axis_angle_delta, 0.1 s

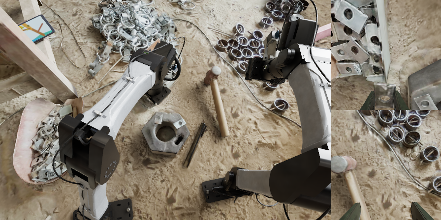R 338 -377 188, 47 -18 -86, -35 -94 0, 63. L 367 -16 101, 20 2 -98, -79 -58 -17, 26. Camera 45 4 682, 40 -8 -91, -19 -98 0

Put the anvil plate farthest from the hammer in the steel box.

right position: -0.8 -2.2 0.3; rotation: 0.33 0.82 -0.46 3.5; gripper: 6.4
left position: 3.7 0.1 1.0; rotation: -0.15 -0.58 0.80 6.8; gripper: 2.0
